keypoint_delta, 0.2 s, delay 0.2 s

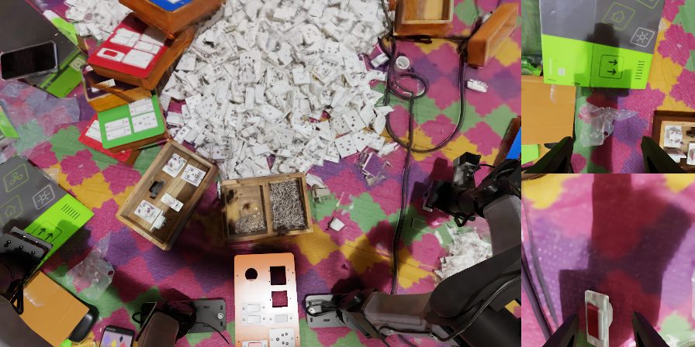R 451 736 124, 8 97 22, 93 0 -36, 50. L -440 568 -17, -36 91 19, 47 0 88, 65. Camera 769, 0 97 25, 100 0 0

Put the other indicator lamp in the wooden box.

R492513498493502492500502487 L500500500498500496502500504
